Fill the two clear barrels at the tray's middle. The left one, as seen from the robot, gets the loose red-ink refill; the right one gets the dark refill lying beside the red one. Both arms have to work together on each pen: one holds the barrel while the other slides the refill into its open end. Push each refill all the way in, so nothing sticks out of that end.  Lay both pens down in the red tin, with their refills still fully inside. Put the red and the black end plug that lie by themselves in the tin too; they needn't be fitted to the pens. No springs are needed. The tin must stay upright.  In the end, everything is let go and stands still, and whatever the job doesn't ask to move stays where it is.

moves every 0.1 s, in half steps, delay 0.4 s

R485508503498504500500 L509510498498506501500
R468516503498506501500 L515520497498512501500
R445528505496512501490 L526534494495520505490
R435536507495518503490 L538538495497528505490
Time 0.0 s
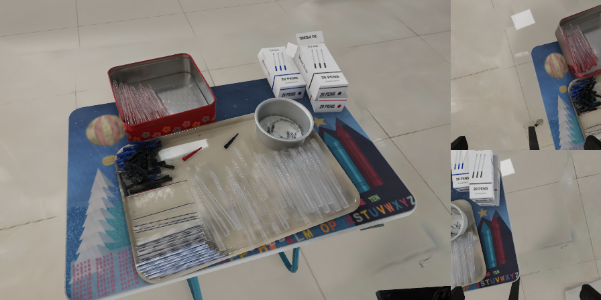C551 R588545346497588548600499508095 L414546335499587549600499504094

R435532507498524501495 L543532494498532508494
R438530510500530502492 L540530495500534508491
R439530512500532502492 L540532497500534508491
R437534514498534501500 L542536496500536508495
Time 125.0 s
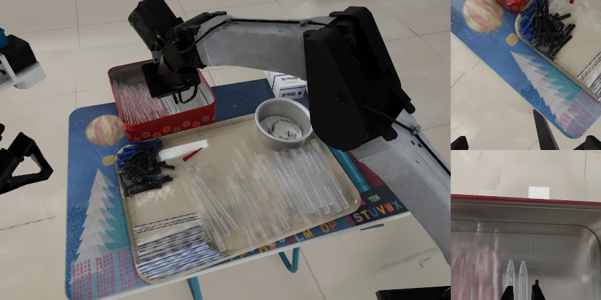C551 R468615390474579556590499543016 L436582312522591535585500448094

R538406421505500505500
R517430446506500508500
R516442450508502508500
R525448446508506508500
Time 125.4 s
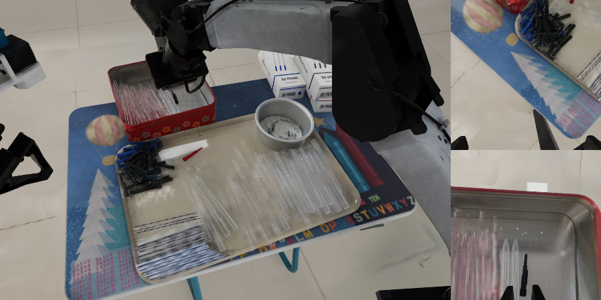C551 R475606383477581553590498543016 L436582312522591535585500448094

R539444431507506506500
R521434454510506509500
R513432462507514512500
R513446462504524511500
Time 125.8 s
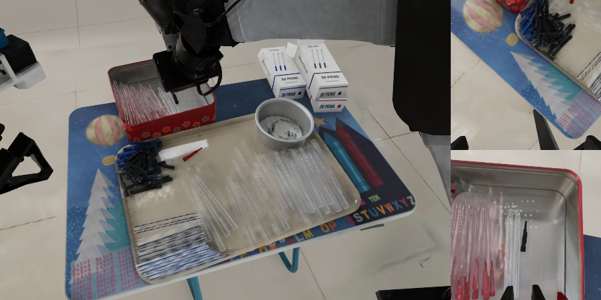C551 R480602372476582552590498544016 L436582312522591535585500448094

R516470459496538509500
R514480460490548508500
R510486467486554507500
R510488476486558507500
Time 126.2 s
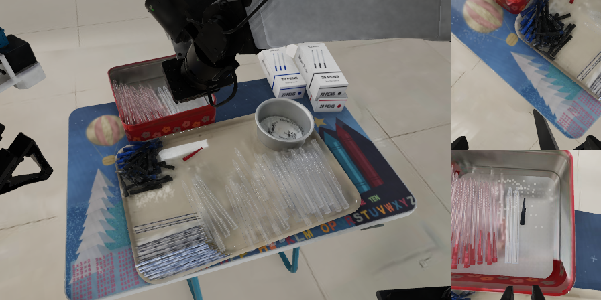C551 R483598365476581553591500542016 L436582312522591535585500448094

R511502478485560505500
R517520471479560501500
R520526468478560499504
R520520468478562499500
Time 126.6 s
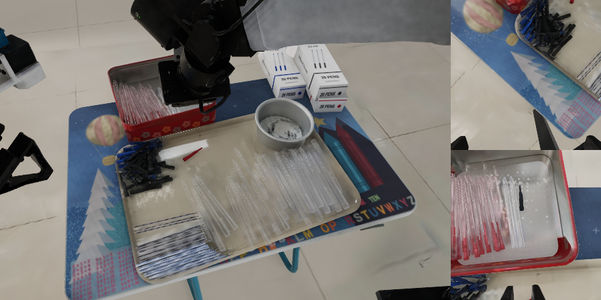C551 R483596360481583553597507524016 L436582312522591535585500448094

R521516466480562499500
R521514464480560499500
R524518460478560497500
R522518460478558497500
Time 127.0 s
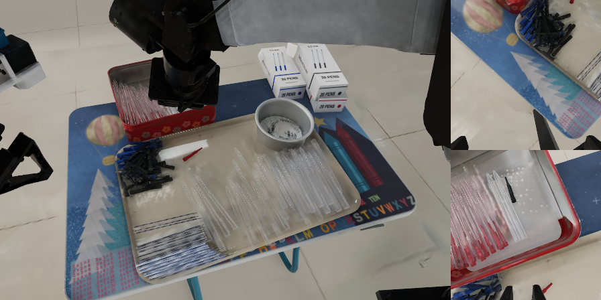C551 R481598357491587548599512497019 L436582312522591535585500448094

R520520458476556498500
R521520456476552496500
R520514458481542495500
R520512460481538495500
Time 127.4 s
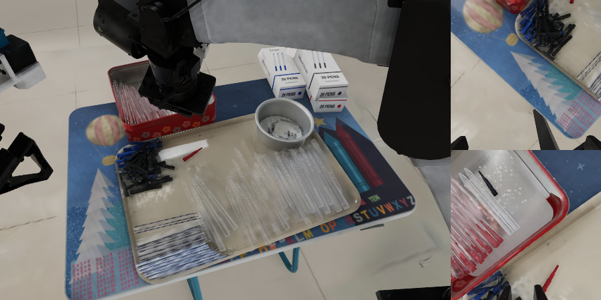C551 R481601354500592540593515465020 L436582312522591535585500448094

R520512460481536493500
R517510463481536495500
R519512463483532494505
R523512464483528492505
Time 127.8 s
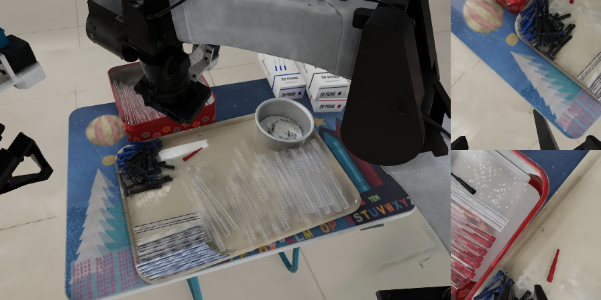C551 R481603351505595532582514445020 L436582312522591535585500448094

R522508468488520491500
R518502476492512492500
R520502478492506490500
R519500480494504490500
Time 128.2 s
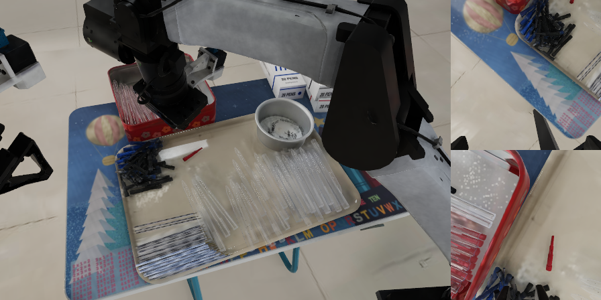C551 R480605349506597525573513433023 L436582312522591535585500448094

R519500482495502488500
R518500484495502488500
R516500485496500491500
R513502487498500493500
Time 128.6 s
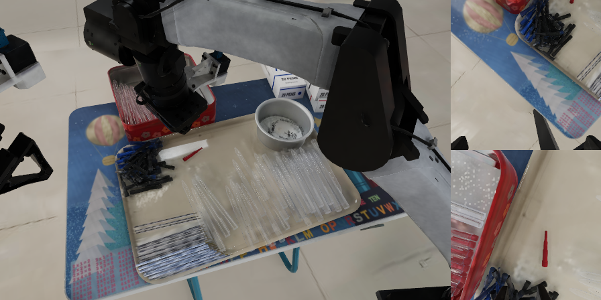C551 R480605348507597522569511429024 L436582312522591535585500448094

R511502490498500493500
R507498496
R502494500
R499496504
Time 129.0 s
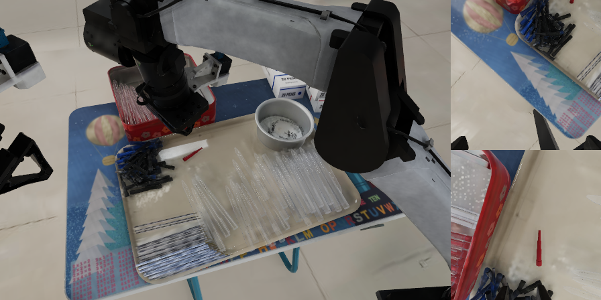C551 R482605346510597520569508428024 L436582312522591535585500448094

R499502504
R499502506
R497502505
R497502503
